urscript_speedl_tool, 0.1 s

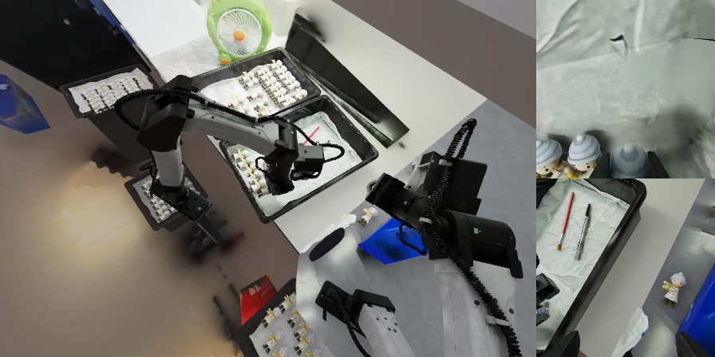R 272 495 206, 2 81 59, 86 29 -43, 70. L 24 662 296, -6 100 1, 30 2 -95, 26. Camera 721, 0 90 45, 100 0 0

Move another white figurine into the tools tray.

speedl(in_tool([0.000, 0.000, 0.000, 0.00, 0.00, 0.00]), a=5) # right
rq_move(65) # right
speedl(in_tool([0.011, -0.122, -0.105, -0.01, 0.01, -0.09]), a=5) # left
rq_move(214) # left
